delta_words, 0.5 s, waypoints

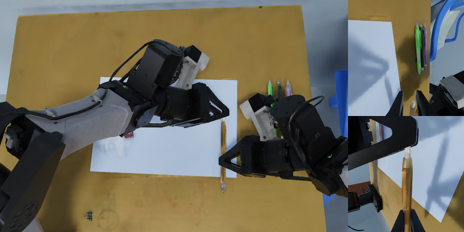R 40 815 200, -78 62 9, 62 78 8, 9. L 29 808 294, 77 64 5, 64 -76 -11, 19. Camera 871, -7 94 34, 100 7 0

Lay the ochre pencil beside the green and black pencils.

R right 2 down 2 tipnear 1 tipright 1 close 9 L right 2 up 4 away 13 cw 1 tipright 1 open 1
